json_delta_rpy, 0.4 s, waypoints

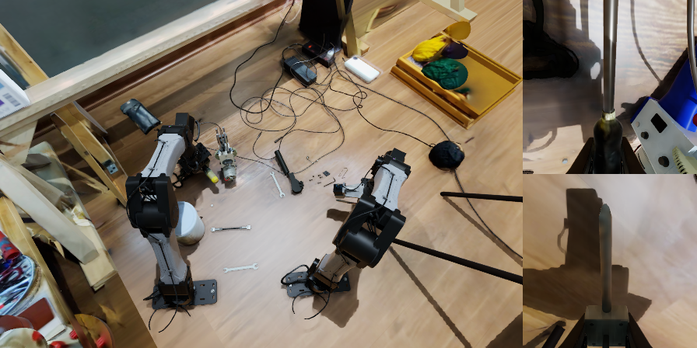R 226 -391 76, 0 1 -100, 96 -29 0, 32. L 418 145 73, 10 -19 -98, 57 -80 21, 23. Camera -88 -34 954, 46 -3 -89, -8 -100 -1

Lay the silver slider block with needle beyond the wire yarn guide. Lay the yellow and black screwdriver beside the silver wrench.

{"right": {"position": {"x": 14.4, "y": 4.8, "z": 0.0}, "rotation": {"roll": 0.1, "pitch": 0.2, "yaw": -0.3}, "grip": 0.00}, "left": {"position": {"x": -12.4, "y": -5.0, "z": 20.0}, "rotation": {"roll": 0.0, "pitch": -1.4, "yaw": -0.3}, "grip": 0.00}}
